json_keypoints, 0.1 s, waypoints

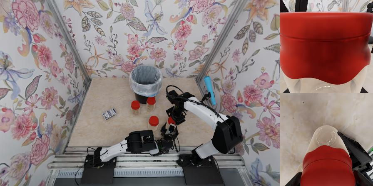R 226 -182 127, -1 2 -100, -87 -49 0, 73. L 223 -182 43, 92 -39 -2, -39 -92 -1, 72. Camera -141 49 872, 63 0 -77, -1 -100 0
{"right": {"points": [227.9, -184.4, 247.2, 266.7, -159.2, 127.2, 185.8, -204.2, 127.3]}, "left": {"points": [112.8, -135.1, 45.2, 205.5, -224.0, 42.6, 241.2, -139.5, 43.6]}}

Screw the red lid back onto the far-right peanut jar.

{"right": {"points": [228.5, -186.6, 256.2, 277.3, -156.4, 136.2, 177.0, -212.3, 136.3]}, "left": {"points": [113.1, -135.3, 45.0, 201.9, -234.4, 42.0, 246.0, -128.2, 44.0]}}
